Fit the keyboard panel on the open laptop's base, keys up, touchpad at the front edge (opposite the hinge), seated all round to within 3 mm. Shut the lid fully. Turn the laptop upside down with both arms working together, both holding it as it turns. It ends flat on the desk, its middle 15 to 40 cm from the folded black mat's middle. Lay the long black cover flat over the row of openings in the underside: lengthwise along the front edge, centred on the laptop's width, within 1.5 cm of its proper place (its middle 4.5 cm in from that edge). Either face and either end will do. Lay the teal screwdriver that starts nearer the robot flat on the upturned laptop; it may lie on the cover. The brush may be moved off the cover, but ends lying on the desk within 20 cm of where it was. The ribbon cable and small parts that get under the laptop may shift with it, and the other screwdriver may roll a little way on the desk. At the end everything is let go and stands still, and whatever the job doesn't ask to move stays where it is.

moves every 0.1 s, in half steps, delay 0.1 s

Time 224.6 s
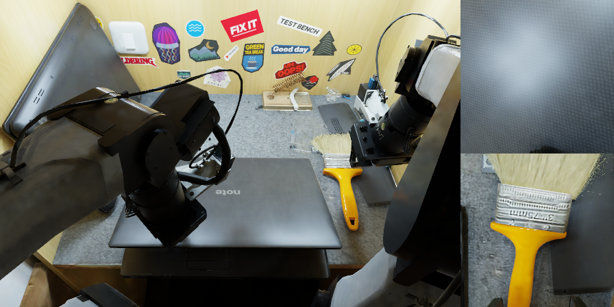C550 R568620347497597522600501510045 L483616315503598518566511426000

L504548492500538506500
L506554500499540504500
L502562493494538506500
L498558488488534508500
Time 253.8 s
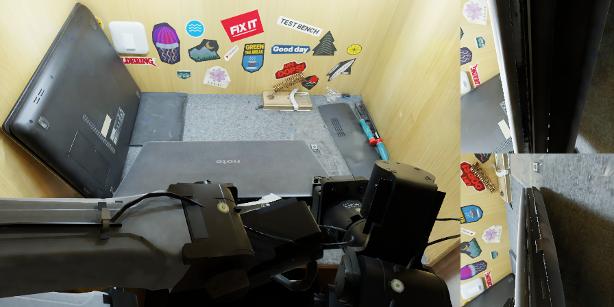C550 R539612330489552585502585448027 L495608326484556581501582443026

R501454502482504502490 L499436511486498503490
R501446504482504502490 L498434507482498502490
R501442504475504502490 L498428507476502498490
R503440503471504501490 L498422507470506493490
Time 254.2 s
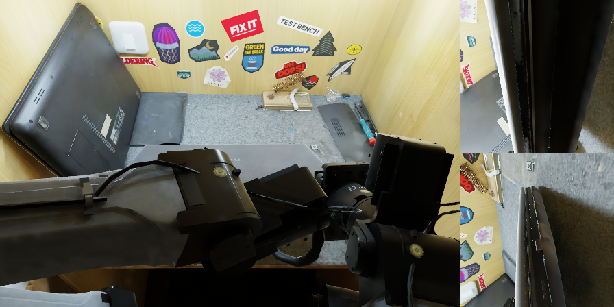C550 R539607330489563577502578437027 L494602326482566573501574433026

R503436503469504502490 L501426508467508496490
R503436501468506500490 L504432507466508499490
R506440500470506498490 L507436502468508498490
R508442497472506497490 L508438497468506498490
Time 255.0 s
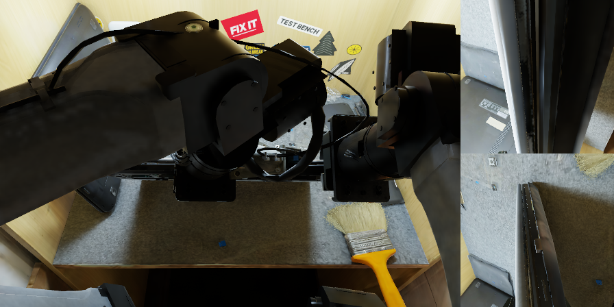C550 R538596326487586550500550413028 L494591327483586548499549413038

R505510503 L504500488497514478490
R506510504 L506496487495516474495
R505510503 L510496492495522468500
R505510503 L515498495495528461500
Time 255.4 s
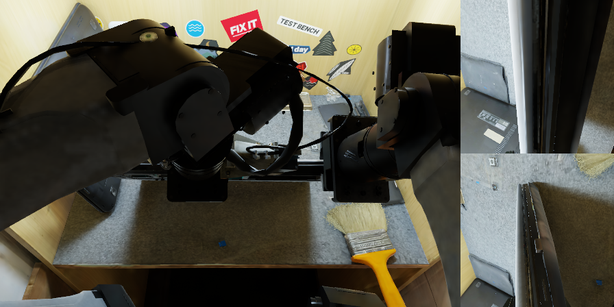C550 R538596326487586550500550414028 L494591327496587548501549413029

R505510503 L517500494495532460500
R507510502 L521500493495536461500
R507512502 L521498493497532472480
R507510502 L521498493497526480480
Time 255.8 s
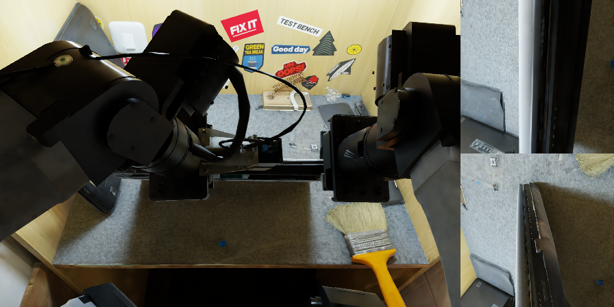C550 R538596327488586550500551414028 L494591327519587546502547412028

R506512500 L521496493497518486474
R506512500 L519496494496514489474
R506512500 L519496494496510489475
R506512500 L519496494497510491490
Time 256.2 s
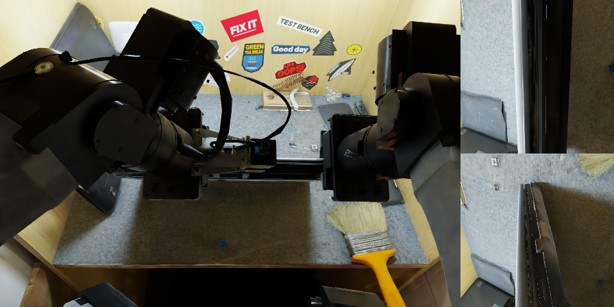C550 R538596327488585551500551414027 L494591327524586545499547412026

R506512500 L519496494497508491490
R506484492486502496490 L523470486489506487490
R506456485476502498490 L526444478480502484490
R506442479472502497490 L528432471471502482490
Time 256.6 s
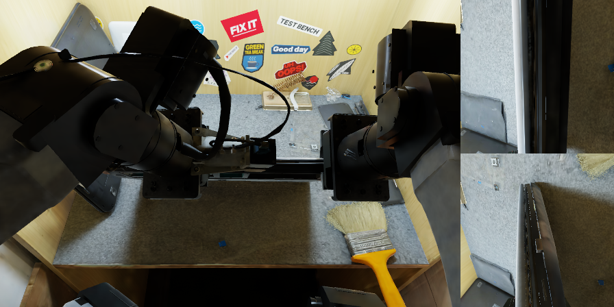C550 R538595326488587547500548412028 L494591327524587543498544410026

R506446479473500496490 L525436468470500481490
R503456478478500497490 L525444468470500481490
R502460480480500496490 L523448467470500481490
R502462480484500497490 L522452465468500481490
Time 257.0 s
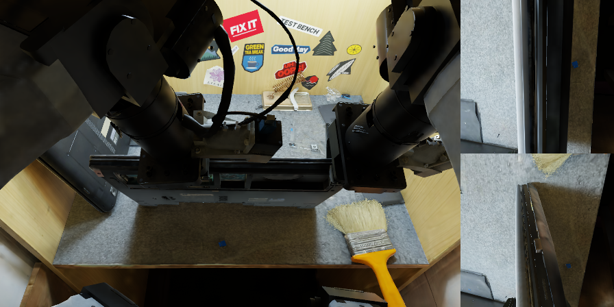C550 R539591320488596526499526404028 L494587321523594524498525403026

R501466478486500496490 L522456465466500482490
R502470489 L523460475478500480490
R503472501 L525462487491498480490
R503482509511498496490 L522474497500496481490
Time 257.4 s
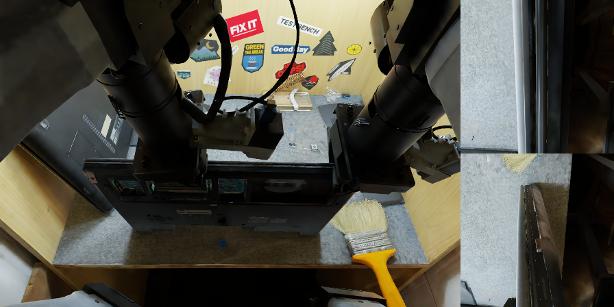C550 R538590315488598514498514401027 L494585318522597508497509400026

R505490509512498498490 L520484502503496484490
R505494509511498496490 L515492501502496487490
R504500507511498496490 L513498502502494489490
R503504508511498496490 L511502502502494489490
R504506507509500497490 L510506505503494490490
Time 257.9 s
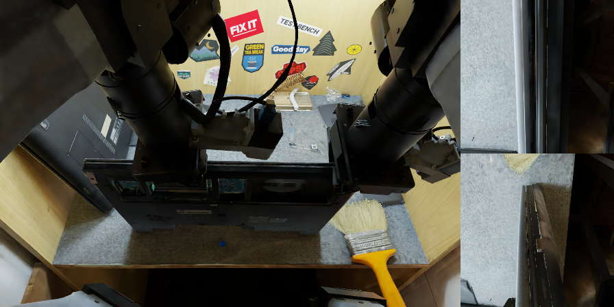C550 R538590315489598516499516401027 L494585318523597509498510401026

R503502509506498500490 L514500504501496491490
R502498512 L517494501499498490490
R502498512 L518494502499498490490
R502498512 L518494502499498490490
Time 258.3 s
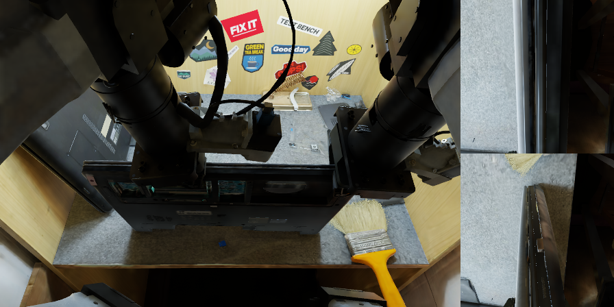C550 R538590315489598518499518402027 L494585317524597510498511401026

R502498512 L516494503499498490490
R502498512 L516494505499498490490
R502498512 L516496503499498490490
R502498512 L516494503499498490490
R502498512 L516494503499498492490
R501498510 L516494503499498490490
R501498510 L516494503499498490490
R502498512 L516494503499498490490
R502498512 L516494503499498492490
R502498512 L516496503499498492490
R501498510 L516496503499498492490
R500500500500500500514 L516496503499498492508
R499500490497502499506 L516496503499498492500
R486506496504502499500 L516496503499498492500
R472514493504502499500 L515496501497498491500
R480508492 L516496497497498491500
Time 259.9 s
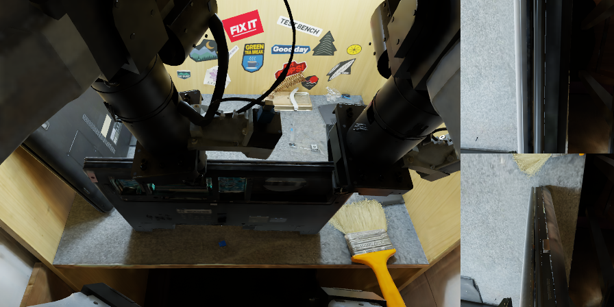C550 R538590317490597522500522402033 L494585318524596512499513401026

R496498489499506503500 L515498493495500491500
R502498487496504501495 L514498491495500491500
R498498488496502501495 L514498491495500491500
R498498488496502501495 L514498491495500491500
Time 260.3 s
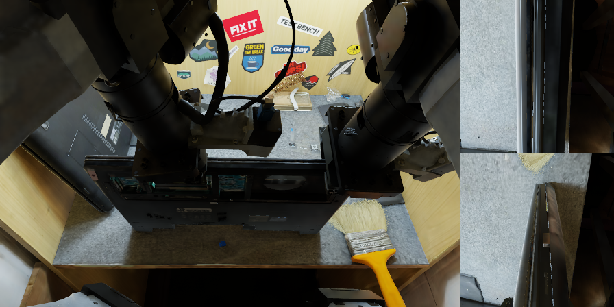C550 R537591317491597523500524403030 L494585319524596513499514401026

R498496488496502501495 L514498491493502492500
R499496490496502501495 L513498489493502492500
R499496490496502501495 L513498489493502492500
R497496491496502501508 L513498489493502492500
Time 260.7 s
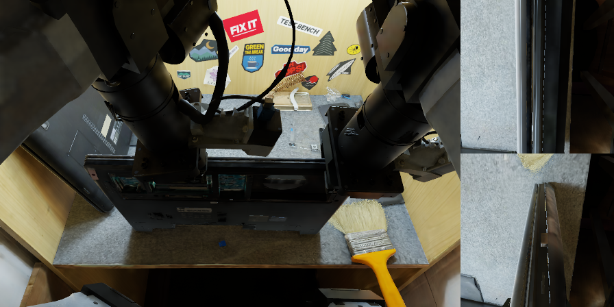C550 R537591317491597523500523403029 L494585319524596513499514401026

R499494515488502502500 L507498515491504499500
R499492540480504503500 L499498540489506504500
R500490557478506503500 L505496558484506501500
R499494559480506505500 L508498561480506498500
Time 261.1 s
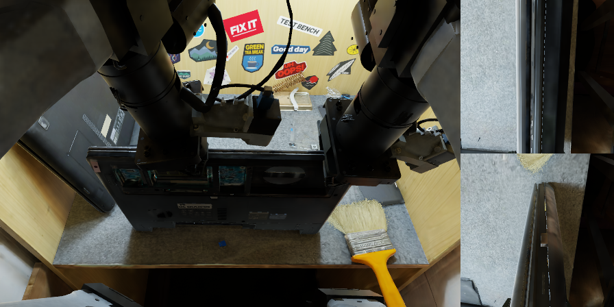C550 R537591320491598516500516401029 L495585323524597509500509400026

R496496558485506511500 L507502559482506496500
R493496561487504519500 L509502563484504495500
R492496564491506529500 L509506563487500494514
R491498568494510534500 L508508567491498492500
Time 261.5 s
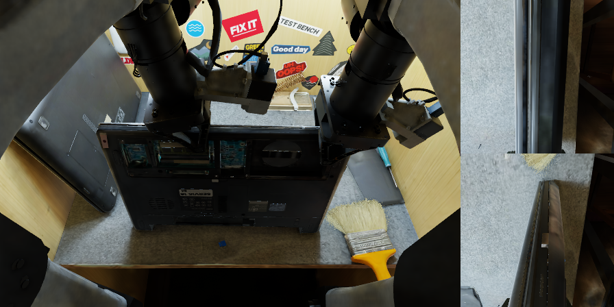C550 R537591329487599503498503400030 L495586333525597497501497400030

R493500566497516541508 L506510561492498494496
R491502568497520547500 L503510552492498496495
R488502559499520547508 L500508542493500498500
R488500551500520542500 L498510532494498500500
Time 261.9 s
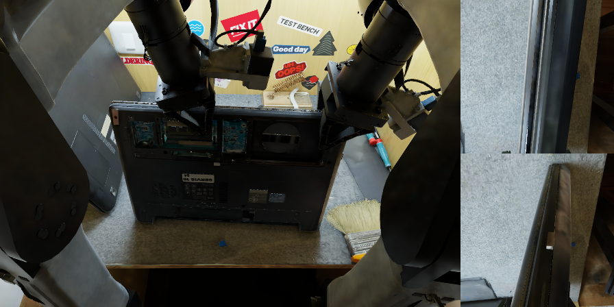C550 R538592337473596498492496400034 L497588343529595493504492400034

R486500545501522542508 L497508522
R485500543500526542500 L496508518494498502500
R483502544496530544508 L494510519492498503500
R481502544493532542500 L494512519493496504500
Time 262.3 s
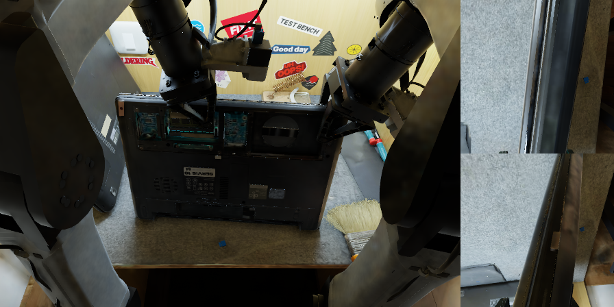C550 R538592341460592500489495401037 L497589348531595492505490401037

R481502544491534543500 L494512519493494504500
R481502542489534544508 L493512517491492505500
R479504545488534544500 L493514517492490507500
R477504544487532542500 L494516519490490508508
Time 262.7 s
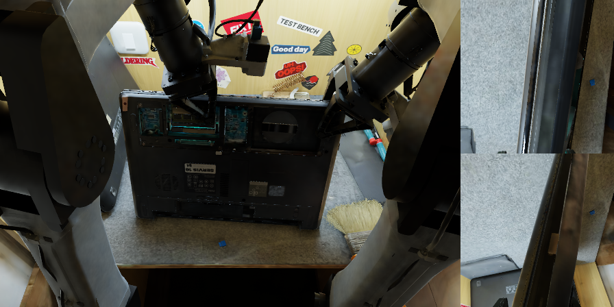C550 R538593345450586501479489403039 L498591351532594491505489401039

R477502544487530542500 L493518517490488508500
R475502544487530542508 L494518519490488508500
R475506551482534546500 L492526526490486508514
R474510560478538548500 L493532534489484510500
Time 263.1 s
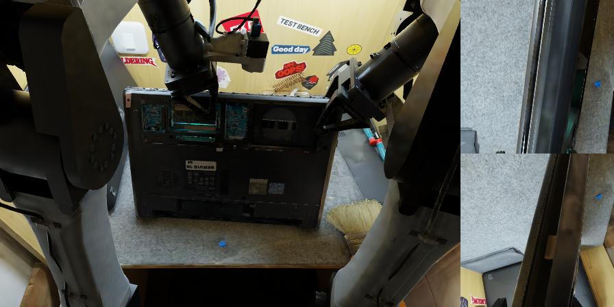C550 R539595348442581502472482406041 L498592355532594490507487401043

R472512556475536544508 L491532535489488510496
R470508548475534538500 L490526533492492509495
R470506542475532534508 L489520523494494508495
R470502536479528530500 L486516515497494510495
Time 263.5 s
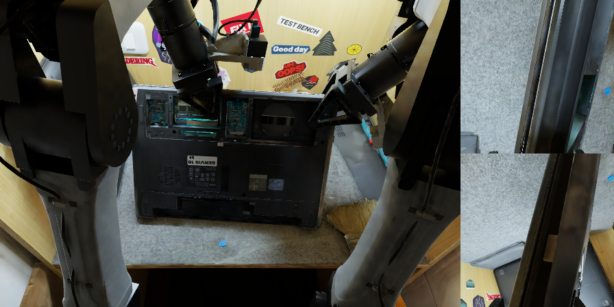C550 R538597354435576501467473410044 L498597361532594487512482402049

R470500531480524528500 L486516513496494512500
R470500531480522528500 L486516513496492514508
R471502533481522525500 L487518517497492516500
R470502531481522525500 L485520518497490516500
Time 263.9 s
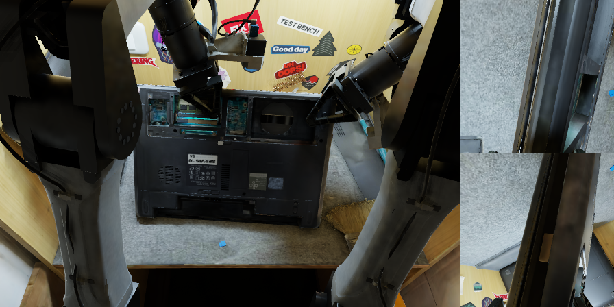C550 R538599356433574500464467413044 L499598363533593486512481402050

R468500530481522523500 L484520516497490516500
R468500530482522523500 L484520516497490516500
R469498527484520522500 L483518512497490516508
R468496524487518523500 L482516510497492516500
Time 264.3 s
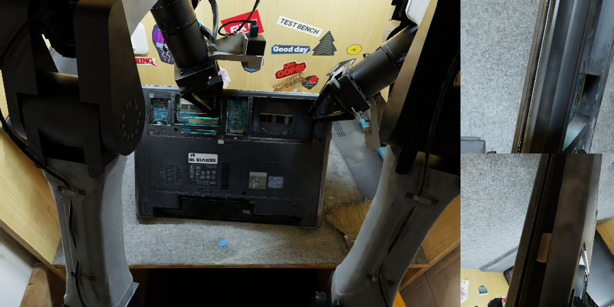C550 R538600358433574499462464415045 L499599364533593486512481403052

R467494522487518523508 L484516508497492516500
R469494521489518523500 L483514506497492516500
R468494519489516523500 L483514506497492516500
R468492519489516523500 L483514506497492516500
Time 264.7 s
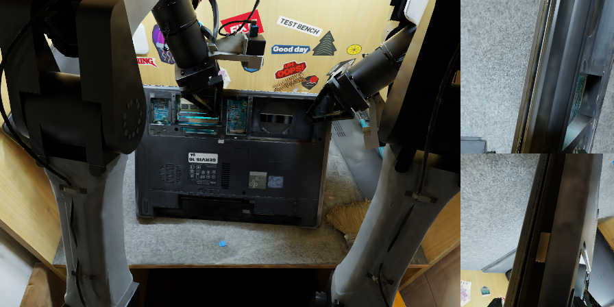C550 R538600359433574499461463416045 L499600365533593486513481403052

R468492519489516523500 L482514504497492516500
R468492519491516522500 L482512504499492515500
R468492517491516522500 L482512504499492515500
R468492517491516522500 L482512504497492516500
R468492517491516522500 L482512504497492516500
R468492517491516522500 L482512504499492515500
R468492517491514522500 L482512504499492515500
R471500527484518522500 L487522513497492516500
R472506537479522520500 L491532524494492515500
R473514545475524519500 L496540531492490515514
R476514546476526517500 L498544532491490516500
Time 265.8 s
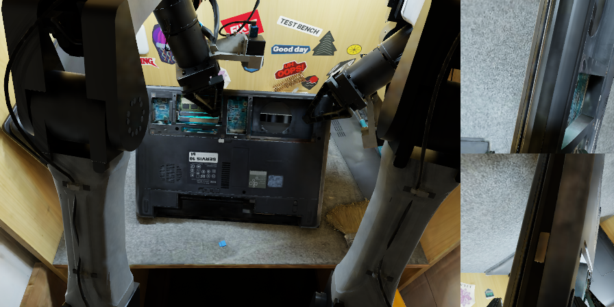C550 R538602361432573498459459418046 L499601367532594486515481403056

R476512542476524517508 L501544523490492514500
R476510540477524514500 L506540517491498510495
R477508544483522512500 L508538512491500510500
R477508546484522510508 L512538511491500510500
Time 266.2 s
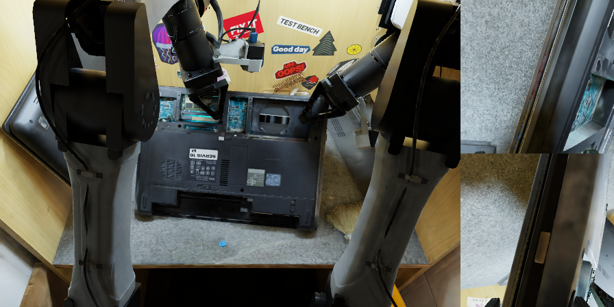C550 R538607365431572494454450426048 L499607372530594484521478405066

R477514550484522510500 L512546511491498510514
R477520552484522510500 L514552510487496513500
R477518550489518510508 L513552502486496513496
R477512550496512508500 L507540502487498513495
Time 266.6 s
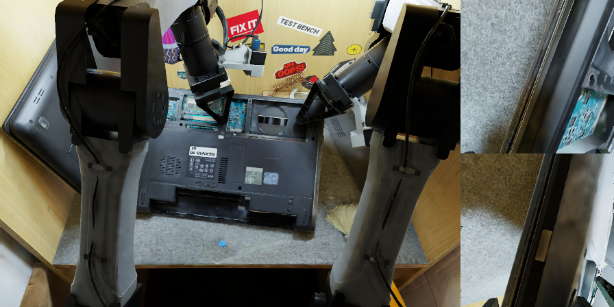C550 R538611368432572490450444434051 L500613375529594482523475406079

R478514554500508506500 L506542498488498515495
R477518556502506506508 L507546496487496517495
R477512550503506508500 L507540489487496517508
R476508546504506507508 L508540487487496517500
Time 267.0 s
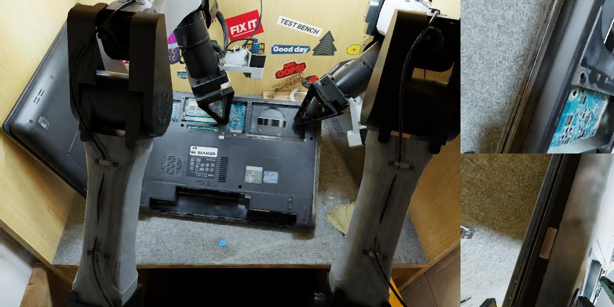C550 R539615371432573489449443436054 L501616377529594481523474406079

R477506544504504507500 L509540482485496518500
R476506542506504504508 L510540480485496518500
R477500537506504506500 L511536477484496516500
R476498536508502504500 L513536477484496516514
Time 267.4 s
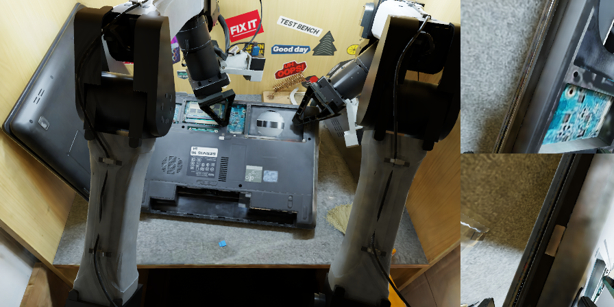C550 R539618373433573488449442437056 L500618379528594482525474407080

R477502537508502504500 L513538477482496517500
R477502537507500502508 L514538478484498514496
R477494533508500504500 L502526482487500511495
R477490531510500503500 L502520480489502510495
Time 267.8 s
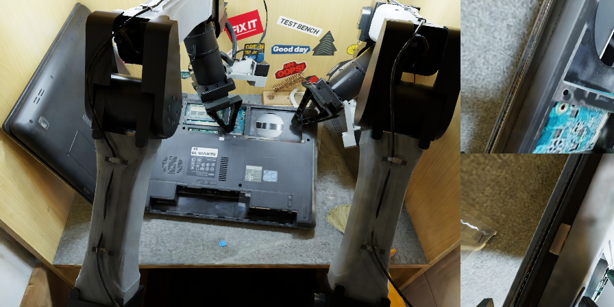C550 R539620375433573487448441438057 L502622379525595480528473408091

R476488529510500503500 L504518480489502510495
R476486529510500503500 L504518480489502510495
R476486529510500503500 L504518480489502510508
R476486529511500502500 L504518480489502510500
R476486529511500502500 L504518480489502510500
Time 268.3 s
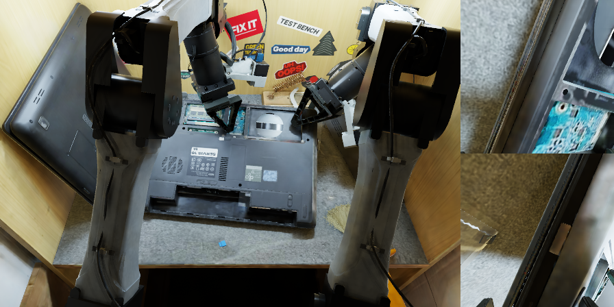C550 R539621375433573487448441438057 L502622379525595480528473408091

R475486527510500503500 L504516480489502510500
R475486527510500503500 L504516480489502510500
R477486527510500503500 L504516480489502510500
R477486527511500502500 L503516478489502510500
R475486527511500502500 L503516478489502510500
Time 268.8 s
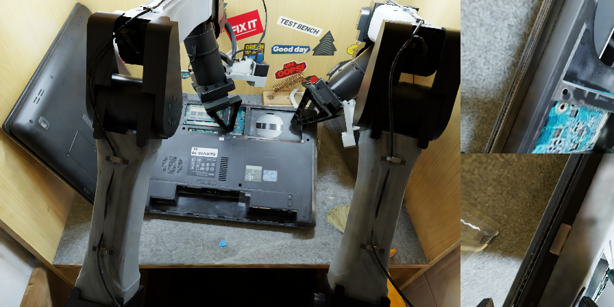C550 R539621375433573487448441438058 L502622379525595479529472408091

R475486527510500503500 L504516480491502510500
R477484527510500503500 L504516480490502508500
R475484527511500502500 L501506491495500504514
R477486527511500502500 L501496502502500499500
R479484526510500503500 L501486508506500498500
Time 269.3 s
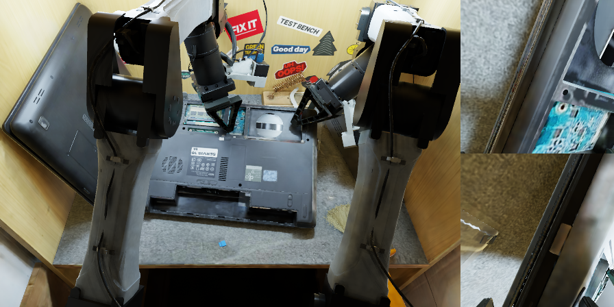C550 R539621375433573487448441438058 L502622379525595479529472408091

R481484523510500503500 L501474510508502497500
R482494527508502506500 L501446515518502496500
R481502530506504506500 L501422521527502493500
R483512531503506509500 L489412491529488492495
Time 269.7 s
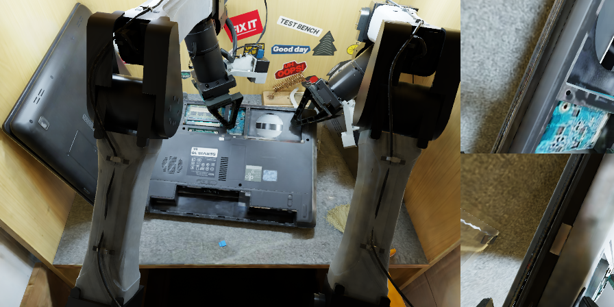C550 R539621375433573487448441438058 L502621381525595482530474408091

R484518529501506510500 L478400467533476491495
R487520525499506509500 L469400434527464491495
R489520523499506509508 L465414427520460491495
R491518522498506507500 L460432427514456491495
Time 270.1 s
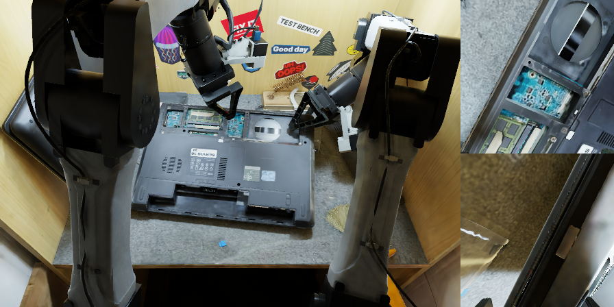C550 R539626377429569486449437442059 L501608376531595502540489409085

R490518520498504507500 L459442429514454491495
R499506511503502501514 L459442429514452491495
R509494501508502497507 L459440429516452490495
R510482492505500496511 L456440433516452492495
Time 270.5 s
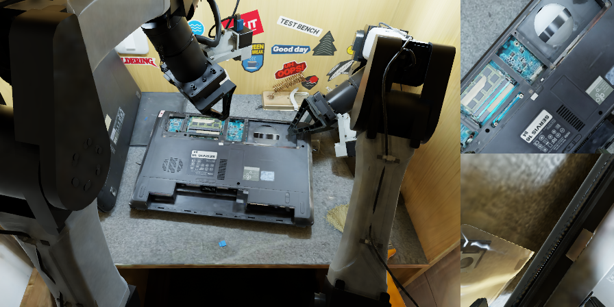C550 R540631379428568487449436443067 L497599365534592517560493420077

R512486492504498492507 L454444433517450494495
R521490493503494484509 L452448434515450495495
R532496494503492478505 L450450434516450497495
R543504496505490471500 L451452436516450497495
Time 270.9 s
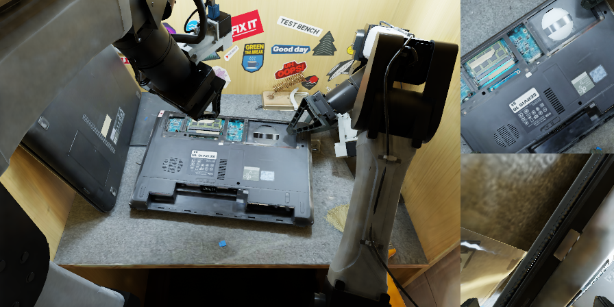C550 R539630378429569488449437442077 L492589354533588534577496436070

R554512497505488465500 L451454436516448497495
R561508498504488461500 L452456434516448497495
R563506498503490459500 L452460432514448497495
R556476492504494463500 L457470441510456499495
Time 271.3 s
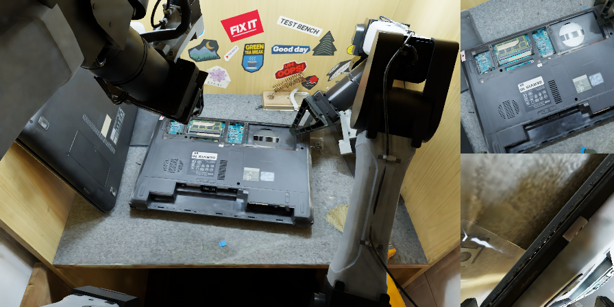C550 R543631380436576488446445436078 L486579345527582551590496457063

R546448486506496468500 L459480453509462501495
R534448488514488474496 L470496472503474503495
R515450493525478479500 L475508483500484506495
R506462492525466481495 L480512490499492509495
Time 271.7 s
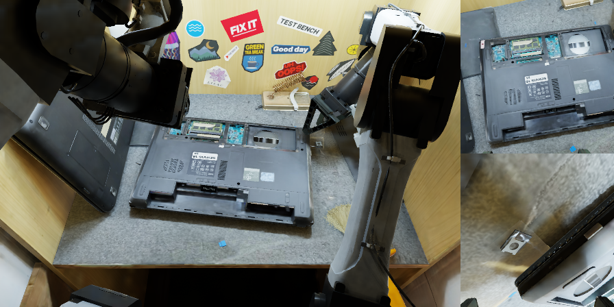C550 R550629381450587492442460429077 L483574338522578559596494472055

R502474487521462482500 L484512491497496510495
R501480489518456483500 L486510490499498509495
R498478488517454482500 L486510490499500509495
R499474492517452482500 L486510490499500509500
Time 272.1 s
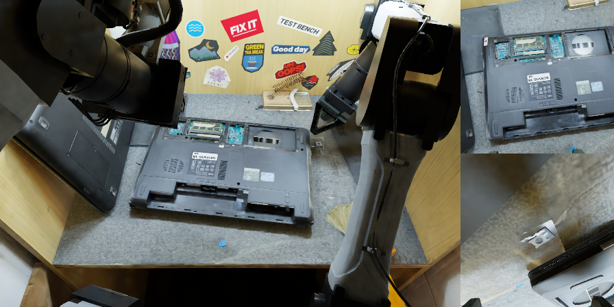C550 R553629381460592496453475415073 L482574338520578559597494475048

R502470493517452482500 L486510490499500509500
R503470495514450480495 L486510490499500509500
R503472497514450480495 L486510490499500509500
R504470501514448480495 L486510490499500509500
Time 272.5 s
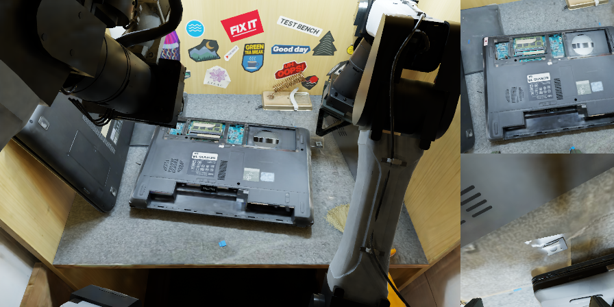C550 R555629381470595495472486405070 L482575338520578559597494475046

R505466503514448480500 L489508493501500508500
R508462504516448480500 L492504496501502508500
R507460508518448479500 L495502497500502506500
R506458506517448482500
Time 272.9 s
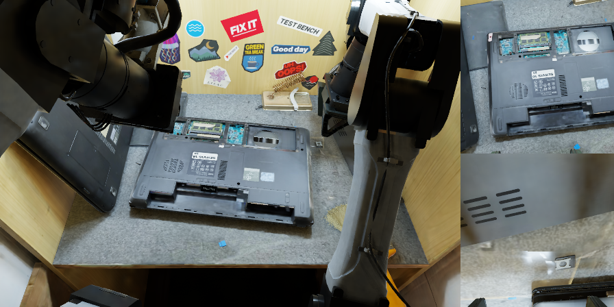C550 R557630382480598495496494400067 L481576337518579559597496476046

R505462503515448482500
R506466500515448482495
R504470494513448481495
R504470492511448482500
